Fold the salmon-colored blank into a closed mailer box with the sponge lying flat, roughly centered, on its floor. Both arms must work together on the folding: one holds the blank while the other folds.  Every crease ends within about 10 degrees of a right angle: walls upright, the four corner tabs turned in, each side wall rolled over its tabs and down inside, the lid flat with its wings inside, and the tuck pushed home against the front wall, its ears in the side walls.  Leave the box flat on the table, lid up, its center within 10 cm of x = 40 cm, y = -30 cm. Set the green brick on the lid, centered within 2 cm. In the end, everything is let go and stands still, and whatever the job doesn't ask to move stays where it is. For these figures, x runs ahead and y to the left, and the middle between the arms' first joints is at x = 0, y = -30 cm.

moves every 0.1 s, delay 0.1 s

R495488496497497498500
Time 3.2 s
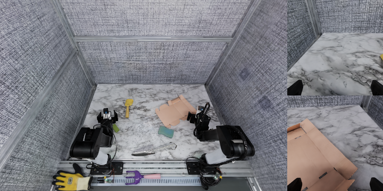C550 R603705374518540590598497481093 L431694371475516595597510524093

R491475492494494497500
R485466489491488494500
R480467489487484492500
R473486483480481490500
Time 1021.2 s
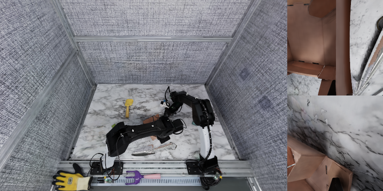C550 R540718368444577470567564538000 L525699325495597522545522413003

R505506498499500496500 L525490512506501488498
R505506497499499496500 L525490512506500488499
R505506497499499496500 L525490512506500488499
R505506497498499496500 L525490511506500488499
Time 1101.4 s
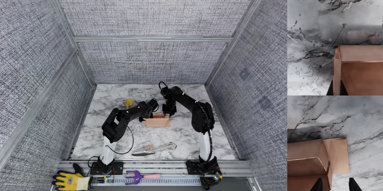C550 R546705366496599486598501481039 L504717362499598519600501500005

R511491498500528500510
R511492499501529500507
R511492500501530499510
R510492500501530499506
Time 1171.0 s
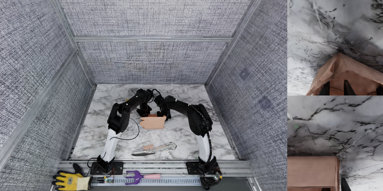C550 R537719361497600494600503503015 L502711364508599485588500548021

L495475493511531497506
L496475493511531497500
L497475494511531496505
L499475495512531496500
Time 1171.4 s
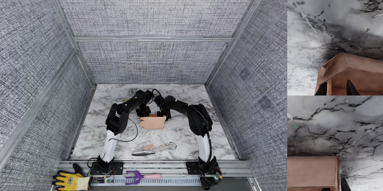C550 R537719361497600494600503503015 L500711363507599488597496523028

L500476496510523497500
L501475497509516497500
L502474498507510498500
L502474497506506498500
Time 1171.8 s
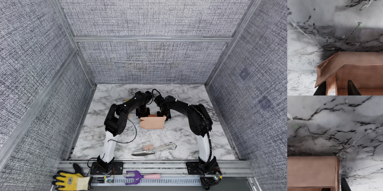C550 R537719361497600494600503503015 L500712363507599490600494506029

L502473497506504498500
L502473497506503498500
L502475496505503498500
L501481496503502498500
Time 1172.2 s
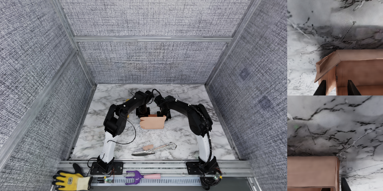C550 R537719361497600494600503503015 L500707363508600495600492503029

L499490496
L498499497
L498503498
L499503499
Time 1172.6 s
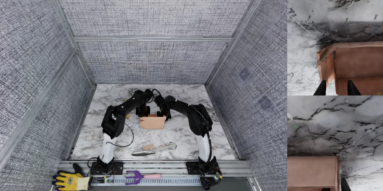C550 R537719361497600494600503503015 L500704362509600496600492501029

L500502500
hold
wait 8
R499502500 L498500495501499497483
R499503500 L495499489502499494483
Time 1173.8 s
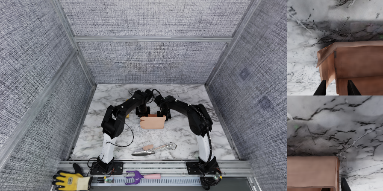C550 R537719361497600494600503503015 L500705362508600495600492501022

R499503499 L492499485502499494478
R499503499 L494492488504500494487
R499503499 L499489499506500494500
R499503499 L501491503505500495500
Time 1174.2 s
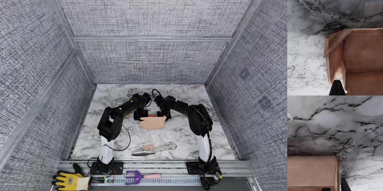C550 R537719361497600494600503503015 L496706355509599494600491502000

R499503499 L502503505504499496500
R499503499 L501513504503499496500
R499502500 L500517504502499497500
R499503500 L501516505503499496500
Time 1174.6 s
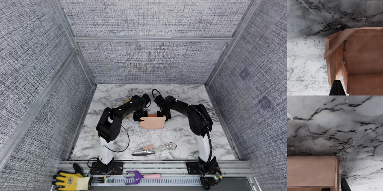C550 R537719361497600494600503503015 L496710355510599494600490501000

R499502500 L500513508503499496500
R499503499 L498513506502499497500
R499503499 L497511506502500497500
R499502500 L497512505
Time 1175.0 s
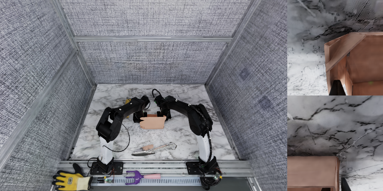C550 R537719361497600494600503503015 L496714355512599496599488502000

R499503500 L497512504
R499503499 L499512504
R499503499 L500509504
R499503499 L500508503
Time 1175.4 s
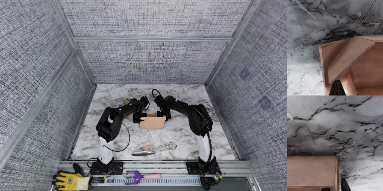C550 R537719361497600494600503503015 L495716356512599497599488501000

R499503499 L499507503
R499503500 L499507502
R499503500 L499493501
R499503500 L499480501
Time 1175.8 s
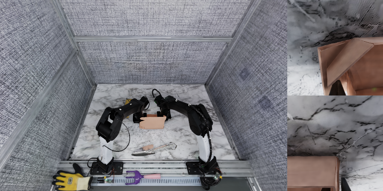C550 R537719361497600494600503503015 L496716356513599497599487501000

R499502499 L499480501
R499503499 L500471504
R499503499 L500469503
R499503500 L500466503
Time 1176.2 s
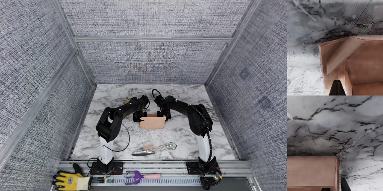C550 R537719361497600494600503503015 L496711357512599496599488501000

R499503500 L500470502
R499502500 L498478500
R499502500 L498483499
R499503500 L500485505501499500523
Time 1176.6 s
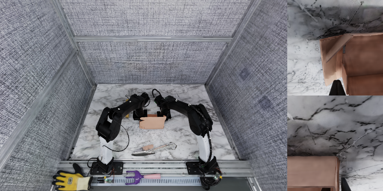C550 R537719361497600494600503503015 L496708357511599495599489501000

R499503499 L501485511502499500523
R499503499 L502486514502500500516
R499502499 L500494510
R499503499 L498500507498500503524
